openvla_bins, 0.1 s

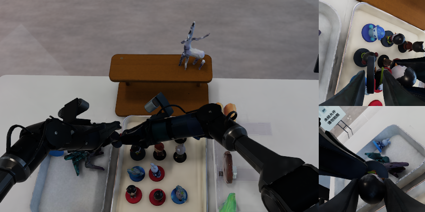R -77 77 805, -91 20 36, 30 -29 91, 27. L -123 80 798, 46 10 88, 82 -42 -38, 19. Camera 866, -4 -53 -85

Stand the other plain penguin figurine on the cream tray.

128 128 129 128 128 128 0 124 128 123 126 127 126 50
